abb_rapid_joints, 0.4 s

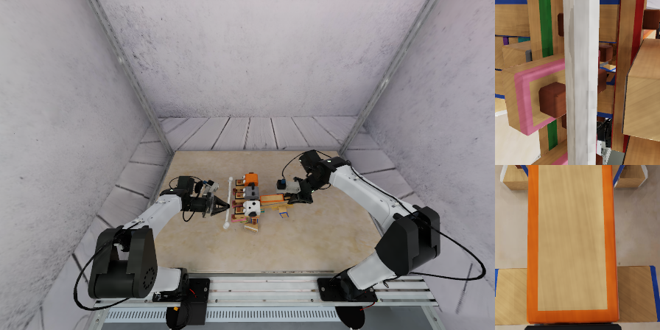R joints 21 96 82 -65 -26 -68, 296 -117 170, 0 45 -89, 100 1 1, 31. L joints 0 85 49 -40 70 -13, 262 147 168, 8 -94 -34, 1 -34 94, 9. Camera -43 62 784, 65 0 -76, 0 -100 0
T_ROB_R: MoveAbsJ [20.8,95.8,82.2,-65.4,-25.6,-68.1], vmax, fine, tool0;
T_ROB_R: g_MoveTo 31.3;
T_ROB_L: MoveAbsJ [0.1,84.7,48.7,-40.2,69.8,-12.9], vmax, fine, tool0;
T_ROB_L: g_MoveTo 9.4;

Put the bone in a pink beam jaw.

T_ROB_R: MoveAbsJ [20.8,95.8,82.2,-65.5,-25.6,-67.9], vmax, fine, tool0;
T_ROB_R: g_MoveTo 0.0;
T_ROB_L: MoveAbsJ [-1.1,83.7,47.5,-36.7,69.4,-15.9], vmax, fine, tool0;
T_ROB_L: g_MoveTo 0.0;
